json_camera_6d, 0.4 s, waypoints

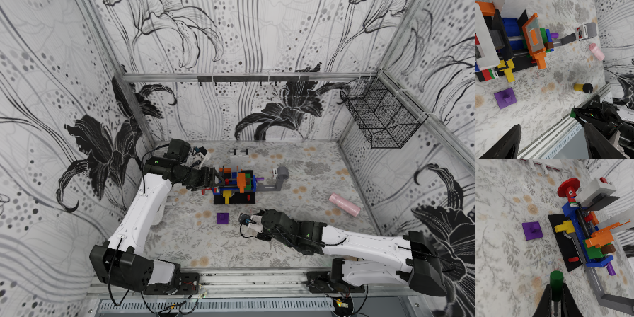R 57 222 751, -55 -6 83, 32 -94 14, 12. L -84 91 733, 66 29 69, 75 -22 -63, 64. Camera 895, -1 -64 -77
{"right": {"position": [0.057, 0.222, 0.751], "rotation": [-0.771, -0.348, -0.533, 0.323, -0.935, 0.143], "gripper": 0.012}, "left": {"position": [-0.084, 0.091, 0.733], "rotation": [0.033, -0.932, 0.361, 0.749, -0.216, -0.627], "gripper": 0.064}}

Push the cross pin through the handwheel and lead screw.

{"right": {"position": [0.056, 0.220, 0.749], "rotation": [-0.768, -0.350, -0.537, 0.323, -0.935, 0.147], "gripper": 0.000}, "left": {"position": [-0.066, 0.118, 0.741], "rotation": [-0.106, -0.750, 0.653, 0.629, -0.559, -0.540], "gripper": 0.030}}
